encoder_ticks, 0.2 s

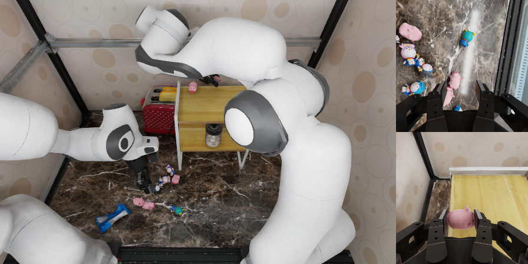R joints 25 21 13 -83 -41 76 81, 552 -122 386, 2 -72 -70, -100 -3 0, 39. L joints -30 -20 2 -165 -23 132 24, 230 124 139, -31 -19 -93, -93 -16 34, 44. Camera -137 -69 892, 64 1 -77, 2 -100 0
2328,2283,2193,1099,1580,2910,2967,39,1705,1825,2074,166,1783,3550,2316,44

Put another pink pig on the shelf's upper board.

2328,2283,2193,1099,1580,2910,2967,0,1684,1917,2024,147,1837,3657,2326,44
